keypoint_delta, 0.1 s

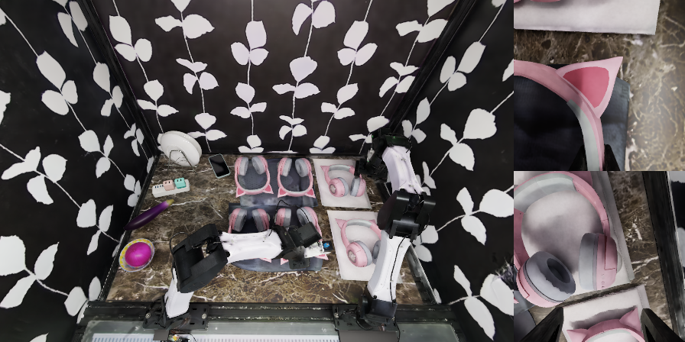R 464 742 580, 10 98 19, 95 -4 -32, 69. L 180 829 290, 42 89 14, 9 11 -99, 15. Camera 897, 1 77 64, 100 -2 0

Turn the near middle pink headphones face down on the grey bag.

R485470448457474534482500557 L480441523533478491533489461
